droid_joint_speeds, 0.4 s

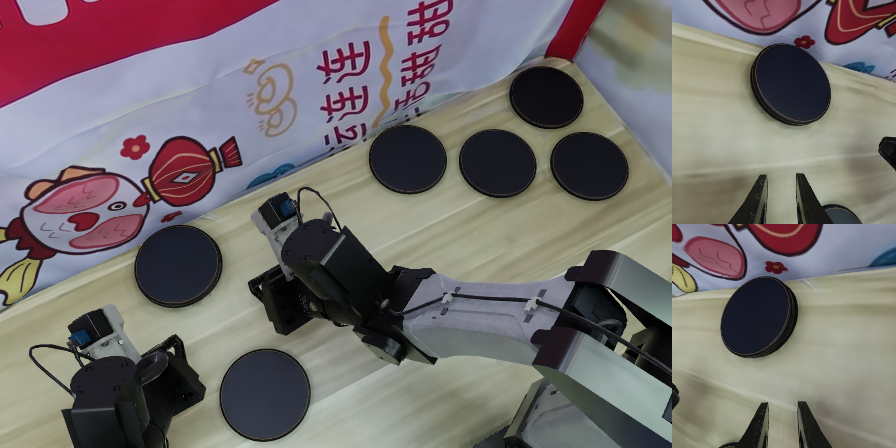R joints 29 88 30 16 -5 29, 318 -36 56, 61 44 -66, 20 -89 -41, 22. L joints -22 75 20 15 5 -30, 298 98 57, 67 -36 -65, -7 -90 42, 22. Camera 54 5 817, 35 -19 -92, -47 -88 0

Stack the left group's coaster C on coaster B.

[0.16, -0.56, -0.41, -0.12, -0.19, -0.08, 0.77, -1.16, -0.66, -0.23, -0.70, -0.87, -0.99, 0.77]
